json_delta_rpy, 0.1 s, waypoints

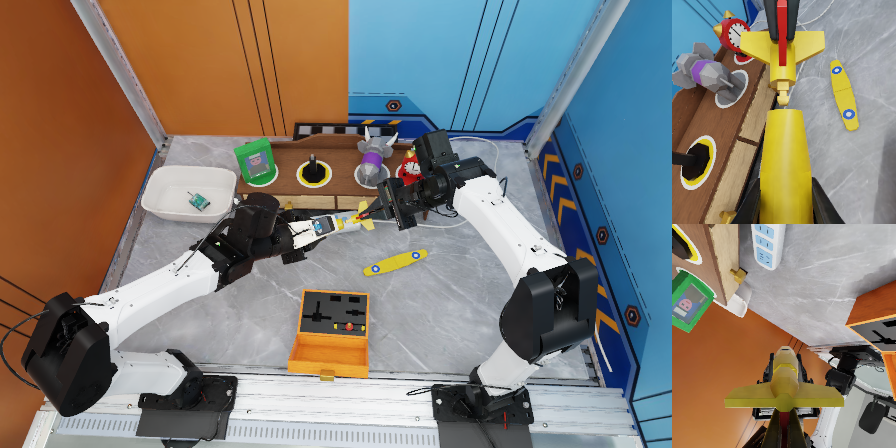R 316 -58 235, 2 80 -60, -83 -32 -46, 5. L 303 41 190, 54 -65 -53, -82 -30 -48, 31. Camera -134 -26 905, 54 4 -84, 4 -100 -2

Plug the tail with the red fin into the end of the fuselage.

{"right": {"position": {"x": -2.0, "y": 1.5, "z": 1.1}, "rotation": {"roll": 0.2, "pitch": 0.1, "yaw": 0.2}, "grip": 0.00}, "left": {"position": {"x": 0.1, "y": 1.5, "z": -1.3}, "rotation": {"roll": 0.1, "pitch": 0.7, "yaw": 0.9}, "grip": 0.00}}
